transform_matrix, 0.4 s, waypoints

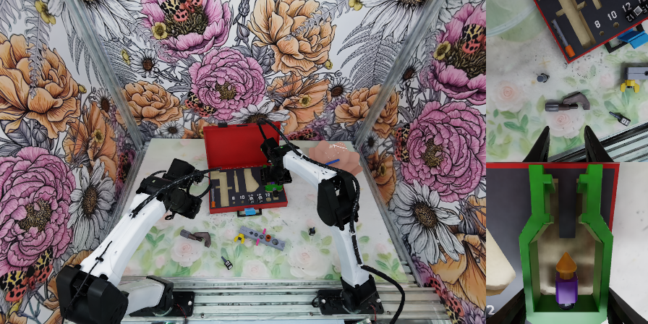R 442 -92 66, 20 1 -98, 11 -99 1, 76. L 251 216 186, 31 -14 -94, -41 -91 0, 34. Camera -137 54 881, 65 -1 -76, -1 -100 1
right matrix: 0.974 0.105 0.198 0.442 0.105 -0.994 0.013 -0.092 0.199 0.009 -0.980 0.066; gripper: 0.076
left matrix: 0.859 -0.409 0.307 0.251 -0.385 -0.913 -0.138 0.216 0.337 0.000 -0.942 0.186; gripper: 0.034

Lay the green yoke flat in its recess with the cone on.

right matrix: 0.977 0.102 0.189 0.442 0.101 -0.995 0.012 -0.092 0.189 0.007 -0.982 0.061; gripper: 0.034
left matrix: 0.861 -0.407 0.305 0.251 -0.383 -0.913 -0.140 0.215 0.336 0.004 -0.942 0.185
